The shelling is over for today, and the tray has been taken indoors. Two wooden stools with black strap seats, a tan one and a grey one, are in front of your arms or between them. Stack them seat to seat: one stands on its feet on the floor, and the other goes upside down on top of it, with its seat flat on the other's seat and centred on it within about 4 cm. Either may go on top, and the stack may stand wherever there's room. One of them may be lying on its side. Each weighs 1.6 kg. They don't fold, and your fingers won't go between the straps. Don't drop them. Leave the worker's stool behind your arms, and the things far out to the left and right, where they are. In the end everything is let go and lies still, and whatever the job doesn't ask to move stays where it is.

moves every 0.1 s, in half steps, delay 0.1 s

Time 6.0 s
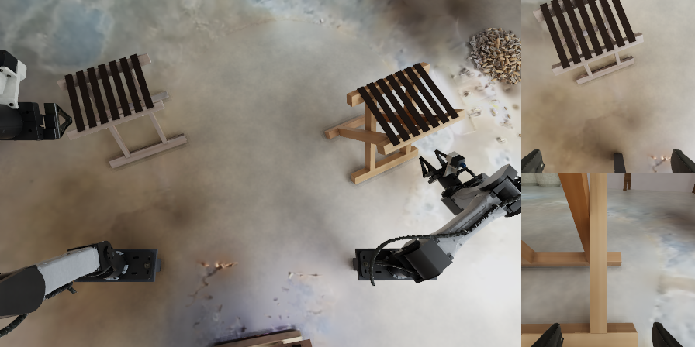C572 R658752348460513591591499541066 L394634319499587549600501501093

R482516484498496507500
R486512485498496507500
R488510487500496506500
R488510487498496507500
R488510487498496507500
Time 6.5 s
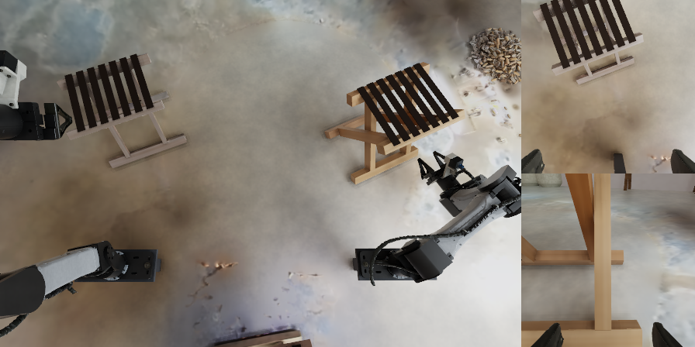C572 R658752347460512591591500541066 L394634319499587549600501501093

R488510490498498507500
R490510493
R493508496
hold
R501496501
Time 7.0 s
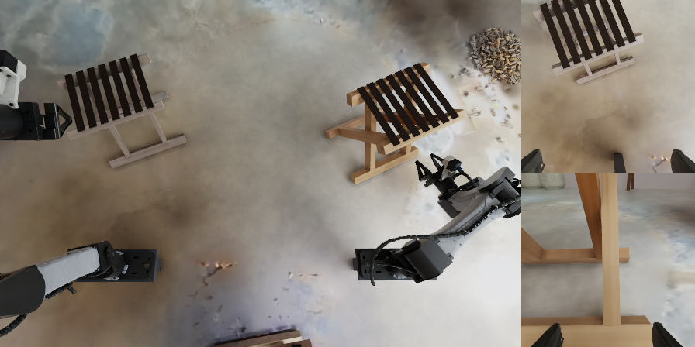C572 R656754345458512590591502542066 L394634319499587549600501501093

R503496503
R503496503
R501496501
hold
hold
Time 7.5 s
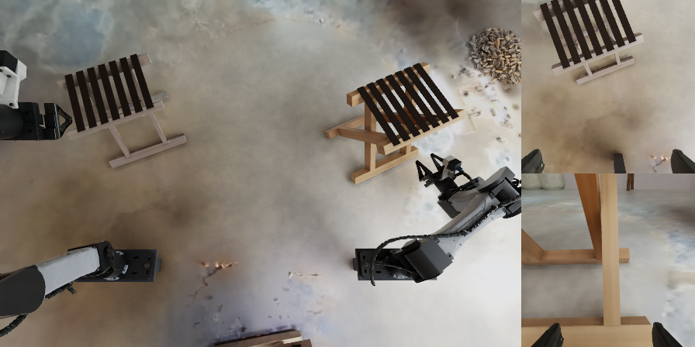C572 R656754345458512590591503542066 L394634319499587549600501501093

hold
hold
R495498521
R486500541501500499500
R483502557
R475506567503502497500
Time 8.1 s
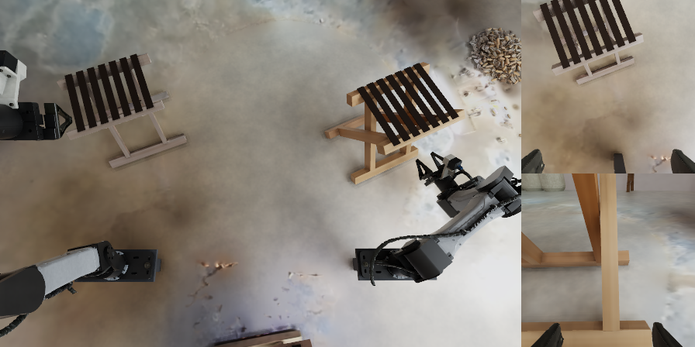C572 R655753348457511590590502543066 L394634319499587549600501501093

R475506570504504499500
R481502570506508500500
R484500573507508502500
R482496574508508503500
R491496555506508503500
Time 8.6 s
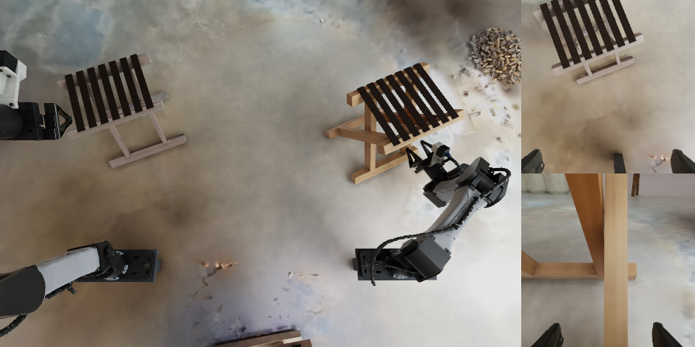C572 R648754360455508589589501545066 L394634319499587549600501501093

R493496548506510503500
R494498544506510503500
R494498547506510503500
R493500537504508502500
R495500532503508500500
